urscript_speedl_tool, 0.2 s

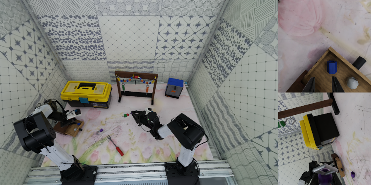R -29 757 436, -76 20 62, 1 96 -29, 16. L -459 815 399, 35 91 21, 39 6 -92, 26. Camera 876, 1 77 64, 100 -2 0

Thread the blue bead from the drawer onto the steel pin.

speedl(in_tool([0.000, 0.000, 0.000, 0.00, 0.00, 0.00]), a=5) # right
rq_move(252) # right
speedl(in_tool([-0.002, 0.000, -0.003, -0.01, 0.00, 0.00]), a=5) # left
rq_move(181) # left
